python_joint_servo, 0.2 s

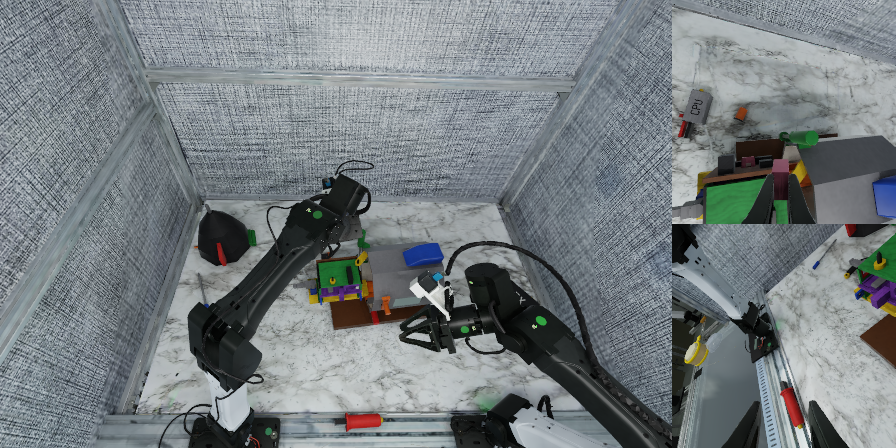R joints 30 56 52 -40 -52 2, 149 -64 254, -1 90 -44, 77 -28 -57, 35. L joints -35 105 112 -59 -11 -40, 399 56 276, 60 -20 -78, 5 -96 28, 11. Camera -92 98 900, 63 -3 -78, -1 -100 3
right.servo_j([0.526, 0.974, 0.900, -0.698, -0.901, 0.040])
right.gripper.move(0.035)
left.servo_j([-0.612, 1.829, 1.952, -1.038, -0.188, -0.707])
left.gripper.move(0.011)

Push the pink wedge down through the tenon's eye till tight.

right.servo_j([0.526, 0.974, 0.899, -0.698, -0.901, 0.040])
left.servo_j([-0.620, 2.020, 2.075, -1.245, -0.294, -0.704])
left.gripper.move(0.004)
